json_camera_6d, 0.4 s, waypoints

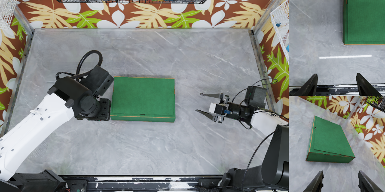R 217 27 799, -90 -24 36, 22 -97 -9, 60. L -161 61 731, 0 26 97, 100 4 -1, 60. Camera 854, 0 -41 -91
{"right": {"position": [0.217, 0.027, 0.799], "rotation": [-0.375, -0.001, -0.927, 0.220, -0.972, -0.088], "gripper": 0.060}, "left": {"position": [-0.161, 0.061, 0.731], "rotation": [0.037, -0.965, 0.260, 0.999, 0.035, -0.012], "gripper": 0.060}}

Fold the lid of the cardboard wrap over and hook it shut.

{"done": true}
